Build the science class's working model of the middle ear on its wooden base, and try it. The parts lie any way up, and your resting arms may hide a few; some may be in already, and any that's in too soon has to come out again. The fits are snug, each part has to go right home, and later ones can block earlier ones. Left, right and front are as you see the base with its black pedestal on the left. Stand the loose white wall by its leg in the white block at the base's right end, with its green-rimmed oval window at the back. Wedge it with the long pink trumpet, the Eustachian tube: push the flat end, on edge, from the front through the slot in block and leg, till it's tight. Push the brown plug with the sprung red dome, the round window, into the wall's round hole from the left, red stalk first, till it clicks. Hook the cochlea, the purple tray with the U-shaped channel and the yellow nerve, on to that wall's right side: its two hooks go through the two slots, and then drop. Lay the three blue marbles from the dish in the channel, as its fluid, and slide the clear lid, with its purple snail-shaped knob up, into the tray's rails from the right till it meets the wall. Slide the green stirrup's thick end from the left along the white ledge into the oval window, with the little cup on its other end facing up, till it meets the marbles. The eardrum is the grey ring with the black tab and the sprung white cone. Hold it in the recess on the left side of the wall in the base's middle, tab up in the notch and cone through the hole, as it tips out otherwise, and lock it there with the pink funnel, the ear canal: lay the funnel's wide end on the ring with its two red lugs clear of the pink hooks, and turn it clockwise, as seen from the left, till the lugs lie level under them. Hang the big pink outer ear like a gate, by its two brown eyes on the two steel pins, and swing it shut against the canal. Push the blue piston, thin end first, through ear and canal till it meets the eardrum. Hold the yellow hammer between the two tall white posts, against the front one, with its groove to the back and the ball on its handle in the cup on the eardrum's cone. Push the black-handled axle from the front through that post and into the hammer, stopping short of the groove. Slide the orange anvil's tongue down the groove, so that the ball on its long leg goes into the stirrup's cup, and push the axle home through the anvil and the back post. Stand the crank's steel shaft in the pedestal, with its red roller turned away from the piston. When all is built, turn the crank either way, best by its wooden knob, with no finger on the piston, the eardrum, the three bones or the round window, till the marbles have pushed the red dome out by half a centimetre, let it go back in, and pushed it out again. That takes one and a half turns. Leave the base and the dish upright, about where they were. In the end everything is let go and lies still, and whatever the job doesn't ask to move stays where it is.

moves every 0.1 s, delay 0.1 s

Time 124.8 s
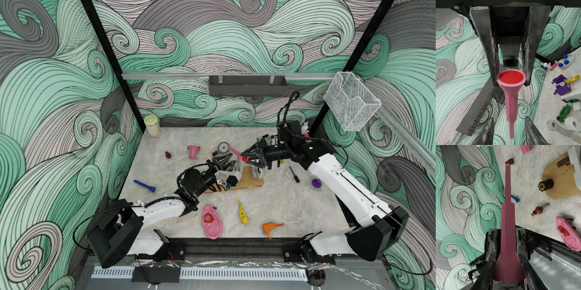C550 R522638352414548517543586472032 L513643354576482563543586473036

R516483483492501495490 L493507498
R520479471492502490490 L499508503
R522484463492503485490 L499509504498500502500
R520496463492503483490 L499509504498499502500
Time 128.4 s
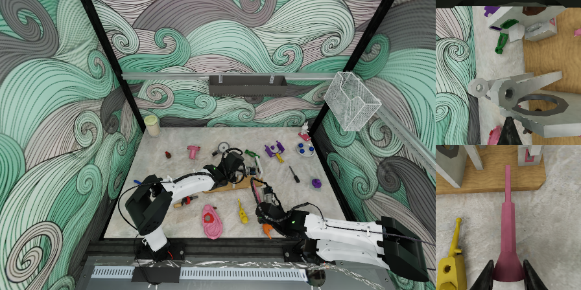C550 R550704331484573567599508515032 L517681371529565570501573432000

R520510510506500493490 L505505499
R519509509505501493490 L504506499500500501500
R518509508503502493490 L504507498
R516510505502501493490 L504506498
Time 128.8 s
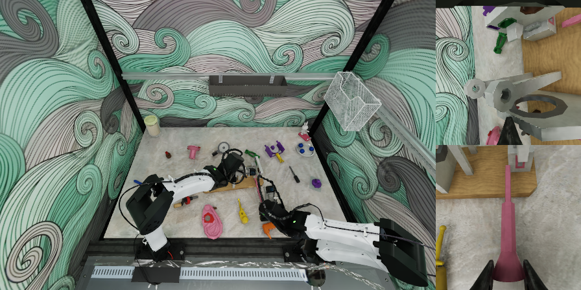C550 R552705334485570570599506515032 L517682371528565570501573432000

R514510504500501493490 L503507497500501502500
R513512504499501493490 L503509497
R513512502499501493490 L503509497499501502500
R510511503499500494490 L503509496
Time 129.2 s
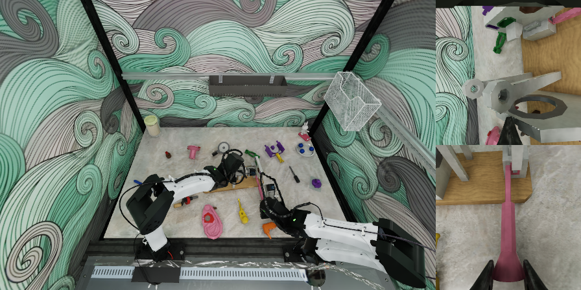C550 R553705336487569571599505514032 L517682371528565570501573432000

R508509504499500495490 L503509496498501502500
R509509503499500495490 L503509496498501502500
R508508501499500495490 L503509496499501502500
R507506499499500495490 L503509496499501503500
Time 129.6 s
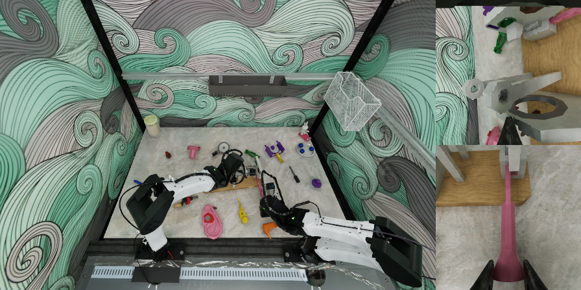C550 R554706338487570570599504514032 L517682371528565571502573432000

R507506499500500496490 L502508496
R507506499500500496490 L502508496498501502500
R508506499500501496490 L501508496497501502500
R507506499500501496490 L500508496497501502500
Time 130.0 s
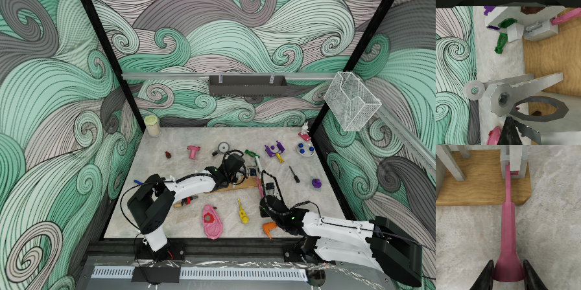C550 R554706338487570570599503515032 L518682371528564572502574433000

R507506499500501496490 L500508496497501502500
R507505499500501497490 L500508496497501502500
R506503499 L500508496497501502500
R505502499 L499507496497501502500
